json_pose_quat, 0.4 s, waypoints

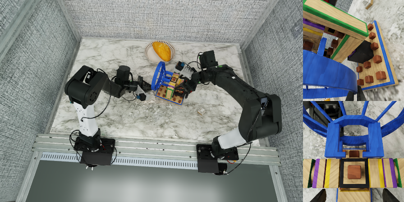R 311 -107 151, 22 66 -72, 95 -32 0, 70. L 316 30 80, 13 -95 -28, -46 19 -86, 4. Camera -173 11 865, 46 3 -89, 6 -100 0
{"right": {"position": [0.311, -0.107, 0.151], "rotation": [0.219, -0.754, -0.540, -0.303], "gripper": 0.070}, "left": {"position": [0.316, 0.030, 0.080], "rotation": [0.095, 0.229, -0.767, 0.592], "gripper": 0.004}}

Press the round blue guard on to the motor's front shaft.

{"right": {"position": [0.312, -0.107, 0.152], "rotation": [0.219, -0.753, -0.541, -0.304]}, "left": {"position": [0.314, 0.024, 0.078], "rotation": [0.097, 0.233, -0.766, 0.591], "gripper": 0.000}}
